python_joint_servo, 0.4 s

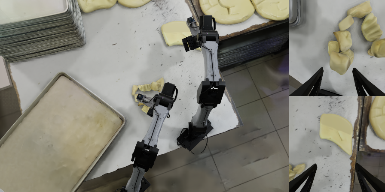R joints -44 111 104 -63 -8 -23, 337 -524 167, 34 -13 -93, -35 -94 0, 95. L joints -63 131 117 -76 -12 -85, 228 -153 80, 18 10 -98, 36 -93 -3, 70. Camera 96 46 1459, 15 -15 -98, -68 -73 0
right.servo_j([-0.769, 1.940, 1.808, -1.100, -0.143, -0.399])
right.gripper.move(0.095)
left.servo_j([-1.106, 2.282, 2.039, -1.332, -0.202, -1.482])
left.gripper.move(0.070)

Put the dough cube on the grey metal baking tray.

left.servo_j([-1.088, 2.283, 1.975, -1.249, -0.202, -1.463])
